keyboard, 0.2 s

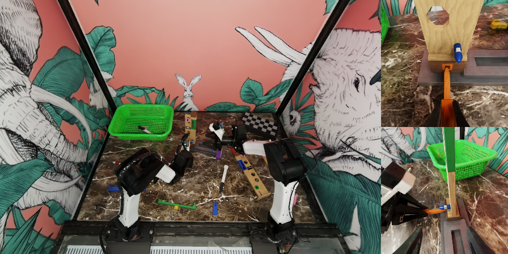R 93 757 545, -92 30 26, 30 11 95, 55. L -13 841 507, 20 50 84, 97 0 -23, 13. Camera 879, 1 77 64, 100 -1 0

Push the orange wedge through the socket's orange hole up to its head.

L> x13
